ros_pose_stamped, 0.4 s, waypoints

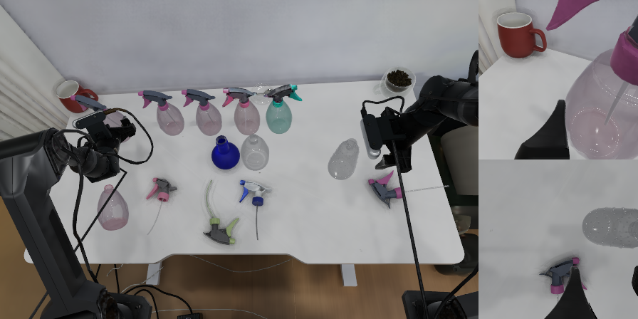R 346 -263 193, 3 21 -98, 100 5 4, 50. L 515 445 133, 86 26 -44, 33 -94 9, 75. Camera 2 -1 850, 47 9 -88, 0 -100 -10
right_pose: {position: {x: 0.3459, y: -0.2626, z: 0.1926}, orientation: {x: -0.685, y: -0.721, z: -0.085, w: 0.063}}
right_gripper: {position: 0.0496}
left_pose: {position: {x: 0.5148, y: 0.4449, z: 0.1334}, orientation: {x: -0.832, y: -0.168, z: -0.526, w: 0.051}}
left_gripper: {position: 0.0750}

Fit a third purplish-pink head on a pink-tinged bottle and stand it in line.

right_pose: {position: {x: 0.3293, y: -0.3031, z: 0.1544}, orientation: {x: -0.683, y: -0.730, z: -0.017, w: -0.019}}
left_pose: {position: {x: 0.5575, y: 0.5225, z: 0.0976}, orientation: {x: -0.815, y: -0.257, z: -0.502, w: 0.136}}
left_gripper: {position: 0.0353}
